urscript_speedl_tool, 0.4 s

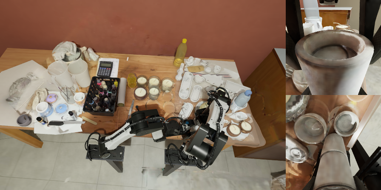R 327 855 338, -8 100 -4, 27 -1 -96, 51. L 323 915 337, 98 11 18, 18 -1 -98, 50. Camera 968, 1 85 52, 100 -1 0

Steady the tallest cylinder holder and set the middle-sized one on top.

speedl(in_tool([0.000, 0.000, 0.000, 0.01, -0.01, -0.01]), a=5) # right
rq_move(39) # right
speedl(in_tool([0.000, 0.000, 0.000, 0.00, 0.00, 0.00]), a=5) # left
rq_move(127) # left
